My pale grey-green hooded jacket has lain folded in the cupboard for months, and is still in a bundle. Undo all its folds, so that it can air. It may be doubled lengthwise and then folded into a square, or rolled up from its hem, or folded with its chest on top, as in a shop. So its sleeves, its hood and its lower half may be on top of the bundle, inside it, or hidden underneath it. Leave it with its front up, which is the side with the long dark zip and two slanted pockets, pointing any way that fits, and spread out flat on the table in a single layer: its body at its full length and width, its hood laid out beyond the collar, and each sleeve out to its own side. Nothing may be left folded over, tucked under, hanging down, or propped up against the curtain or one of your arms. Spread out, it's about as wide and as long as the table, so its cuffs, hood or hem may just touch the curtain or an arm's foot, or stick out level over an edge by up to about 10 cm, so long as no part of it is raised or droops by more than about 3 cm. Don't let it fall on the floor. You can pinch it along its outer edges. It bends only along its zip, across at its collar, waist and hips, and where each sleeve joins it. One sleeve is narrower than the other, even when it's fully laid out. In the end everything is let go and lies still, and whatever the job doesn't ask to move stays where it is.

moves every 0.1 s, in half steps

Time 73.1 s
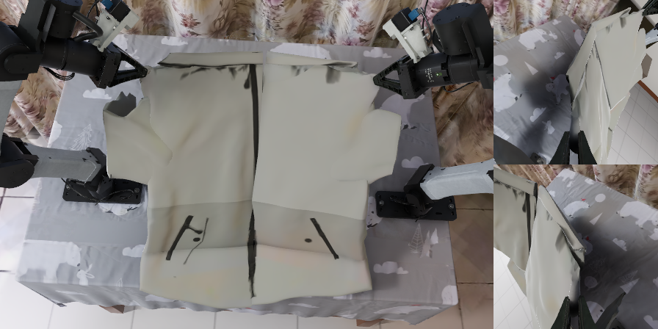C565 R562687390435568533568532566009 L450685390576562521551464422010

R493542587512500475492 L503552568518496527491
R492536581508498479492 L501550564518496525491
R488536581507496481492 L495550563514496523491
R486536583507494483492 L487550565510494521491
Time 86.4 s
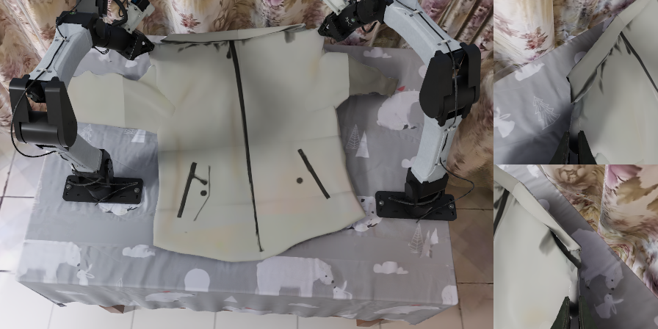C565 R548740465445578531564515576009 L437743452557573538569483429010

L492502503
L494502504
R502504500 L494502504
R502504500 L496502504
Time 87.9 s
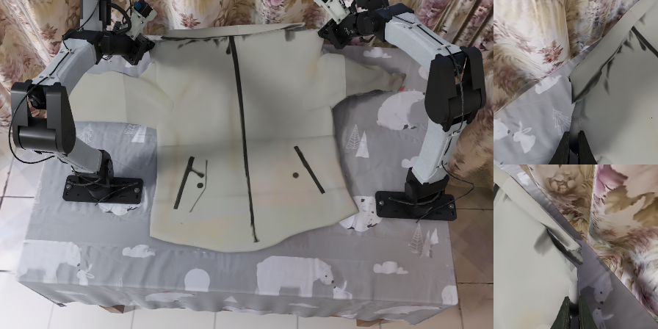C565 R550746469444569546565502576009 L436747458553566554569504427010

R546496472528512502492 L552500524522514496491
R548494468522512502492 L556498524516516495491
R542496469518510501492 L554504522510516495491
R534502471514508501492 L549508516506514496491
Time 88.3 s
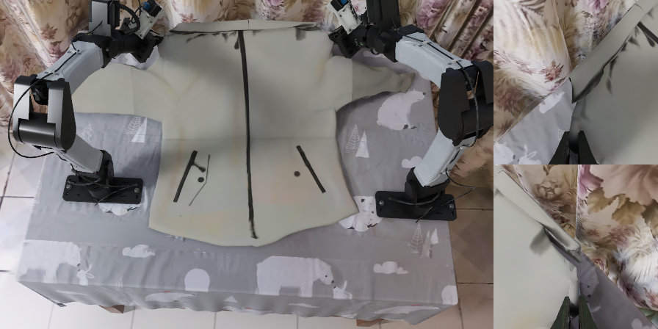C565 R557745466447562558570493571009 L442746463556559558564514425010

R522502476508504499492 L539506509504512496491
R518500479506504502492 L537506507502512496491
R516500479508502501492 L535506507502512496491
R518502477508504501492 L537506507504512496491
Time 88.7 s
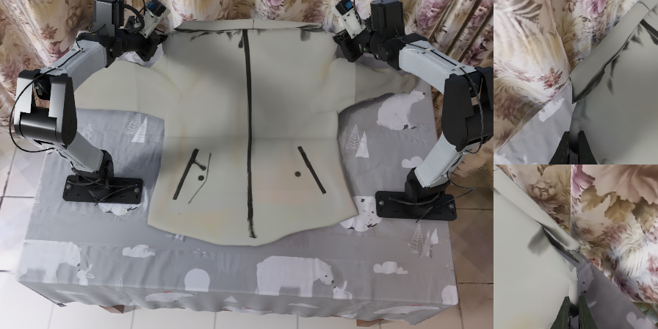C565 R559746465449559563573490568009 L444747465557557559563516424010

R518502477508504501492 L539506507504512496491
R518502477508502499492 L539506507504512496491
R516504477508502499492 L538508505502512498491
R512504479 L532508502500512498491
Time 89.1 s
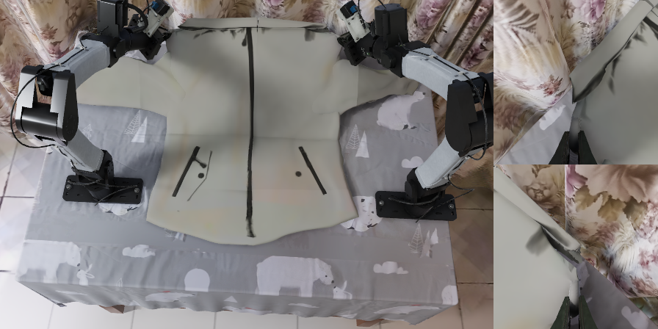C565 R562746464452557566575488565009 L446747467559555560561518423010

R507504481 L528508498498510498491
R505502484 L526506498498510498491
R505502486 L526504498500510498491
R503502486 L526504498500510498491
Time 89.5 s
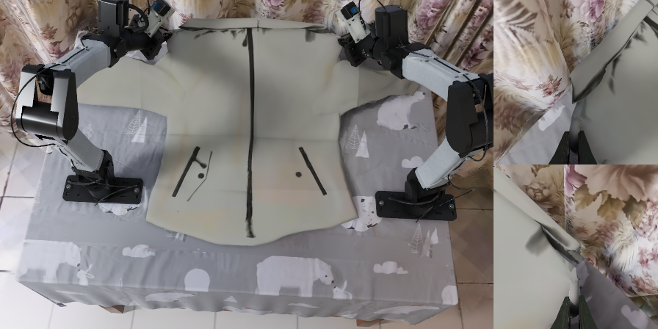C565 R562746463452557567575488565009 L447747467559555559561518423010

R503502486 L526504498500510498491
R501500488 L522502496500508498491
R499498492 L516498497500506498491
R498498496 L512494497500506498491
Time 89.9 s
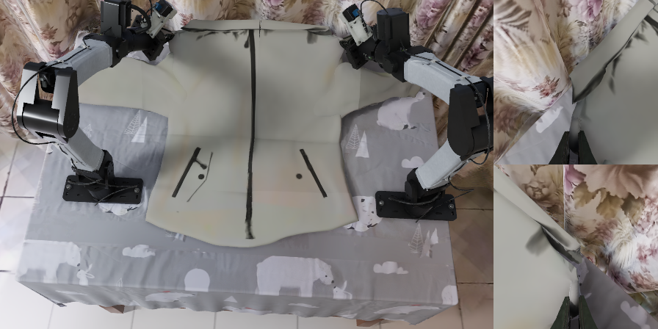C565 R563746462452557567576487564009 L448748467560555558560518422010

R496498496 L510494499
R496498498 L508492499
R496498498 L506492500
R496496498 L506490500
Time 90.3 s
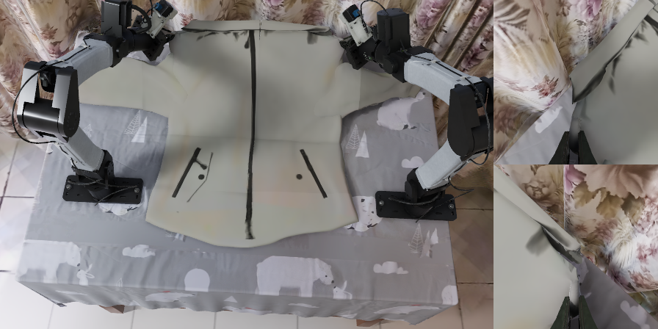C565 R563746462453556567576487564009 L448749467560555558560518422010

R496496498 L506492500
R496498498 L506492500
R496498498 L504494500
R496498498 L504494500
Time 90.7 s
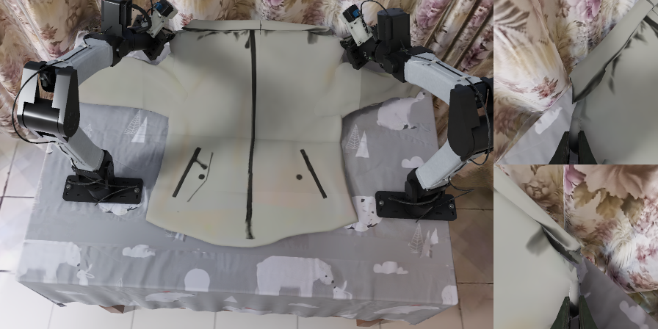C565 R564746462453556568575486564009 L449748467560555558559518421010

R494498498 L502496500
R494498498
R496498498
R494498498
R496512506492498503492 L503512508494500498491
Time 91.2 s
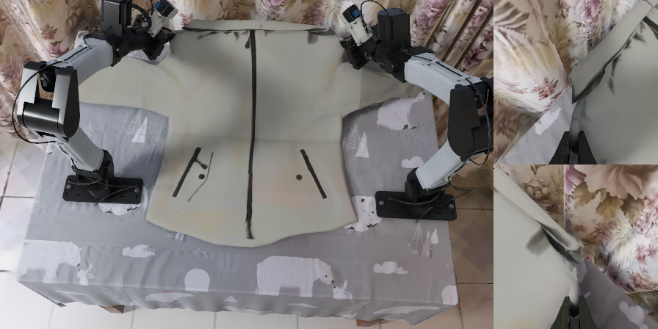C565 R564746462453556568575486564009 L449748467560555558559518421010

R499526514484498503492 L505526516486500499491
R498534504480498504492 L504534502482500499491
R495540492478498504492 L501536484482498499491
R494530474484500503492 L497524464486498499491
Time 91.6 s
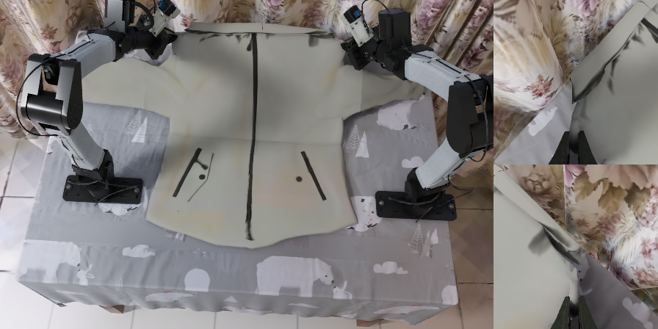C565 R565749462452559564575490565009 L450751468561558553558513419010

R493524460486500503492 L496520452488496501491
R496524446486500501492 L497520438490496501491
R493522438486500501492 L495524428490496501491
R492522442488500501492 L491526433488494501491
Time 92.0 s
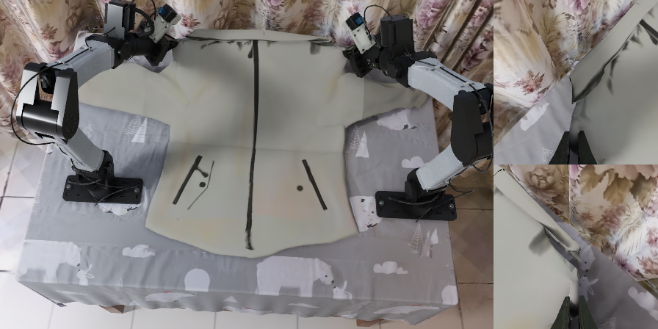C565 R565750455452561563575492566009 L451751462562559552557512419010

R490522449488500501492 L491526438488494501491
R491522457488500501492 L492526446490496501491
R492520469488500501492 L491526461490496501491
R492522473490502501492 L491526463490496501491
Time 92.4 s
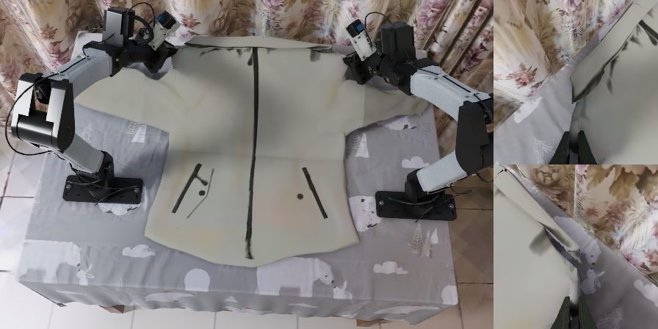C565 R565750450451561562575493566009 L450751457562560551557511419010

R492522471490502501492 L493526462490496501491
R492522469490502501492 L493526458490496501491
R492520471490500501492 L493526460490494501491
R492520471488500501492 L493526460490494501491
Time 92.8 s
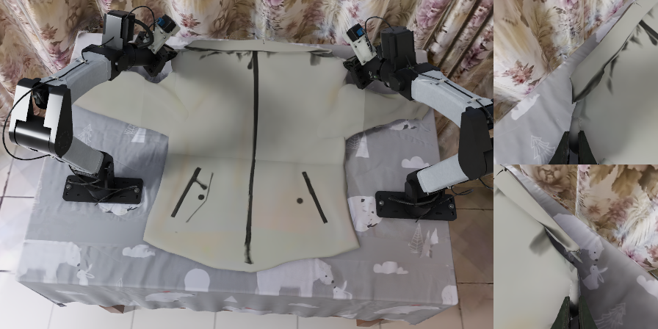C565 R565750447451562562575493566009 L450752454561560551557511419010

R492520475488500501492 L493526462490496501491
R492520479490500501492 L492526469490496499491
R493520485490502501492 L492526475490496499491
R493520485490502501492 L492526477490496501491
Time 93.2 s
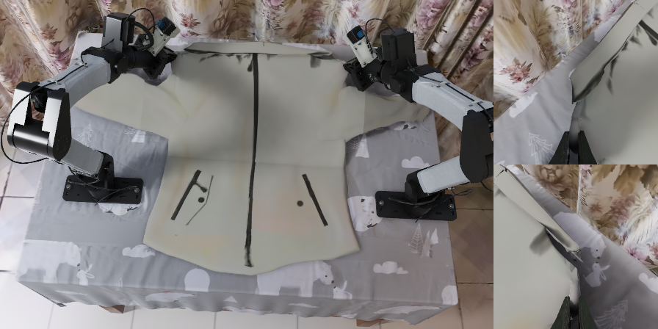C565 R565750446451562562575494566009 L450752453561560551557511419010

R493518486490502501492 L492524477490496501491
R493518486490500501492 L492524477490496501491
R495516490492502501492 L495522482492496499491
R496512494494502500492 L497516488494496500491
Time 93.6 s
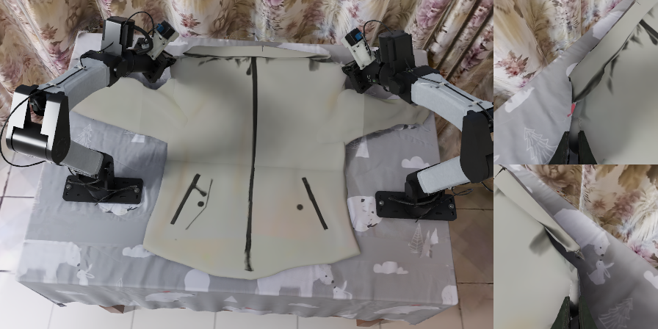C565 R564752444451564560575495566009 L450754450561562550558508419010

R498508498 L498512494
R500504502
hold
hold
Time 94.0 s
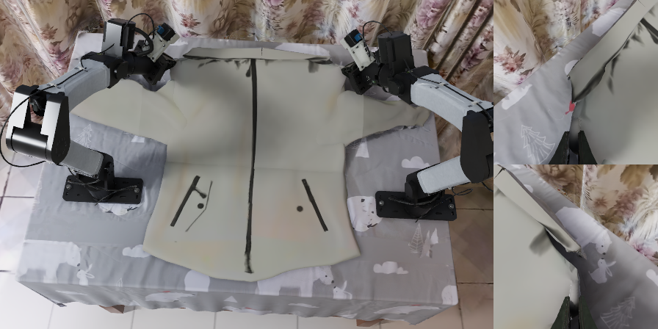C565 R564753444451564559575496566009 L449755449560562550558508419010

hold
hold
hold
hold
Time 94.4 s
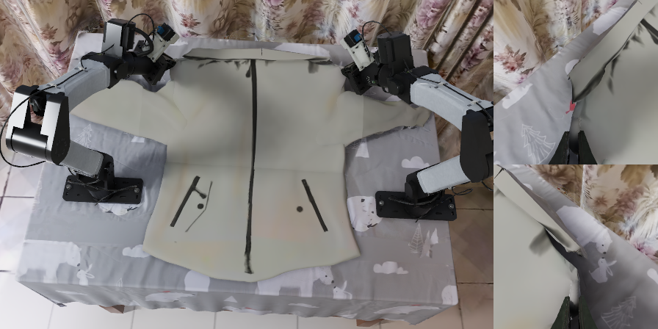C565 R564753444451565559575496566009 L449755450560563550559508419010

R502498504
R500496502
R500496502
R500496502
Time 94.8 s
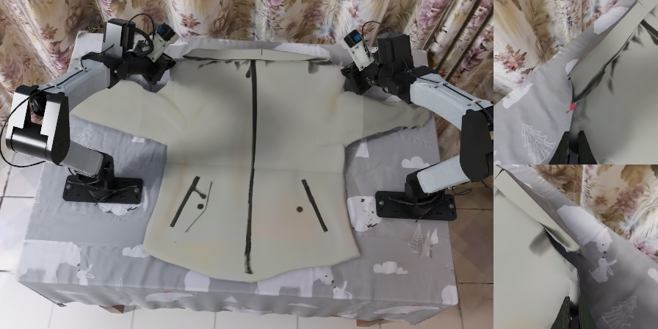C565 R564753444451565559575496566009 L449755450560563550559508420010

R500496502
R501508486496500500492 L501510482494500498491
R502522468490500501492 L501524466488500499491
R501536456484500501492 L500538454482500499491
R502542450480500502492 L502544452478502500491
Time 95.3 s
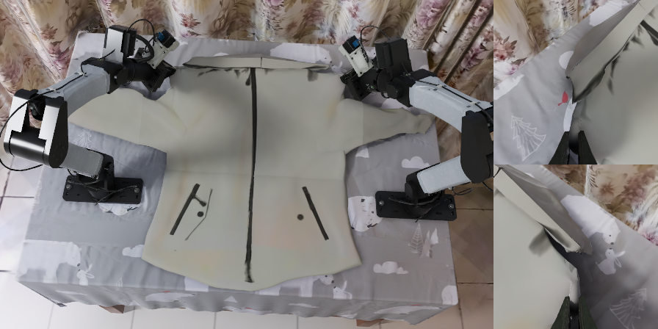C565 R564758440452569554575500566009 L449759445559566546559503420010

R500544454478500504492 L501548458476502500491
R501546458476500504492 L501548462474502500491
R502552470474502504492 L502554474472502500491
R500562480470502504492 L503564484468502500491
